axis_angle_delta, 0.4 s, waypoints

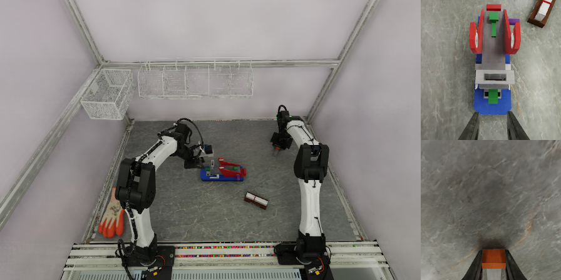R 517 -324 18, 13 -7 -99, -49 -87 0, 25. L 359 95 111, -1 -61 -79, -100 0 1, 31. Camera -118 54 881, 63 0 -78, -1 -100 -1

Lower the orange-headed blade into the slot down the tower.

right position: -2.3 2.1 6.3; rotation: 0.15 -0.73 0.66 0.4; gripper: 0.0
left position: -0.1 -0.1 0.1; rotation: 0.06 0.97 -0.23 0.3; gripper: 3.2
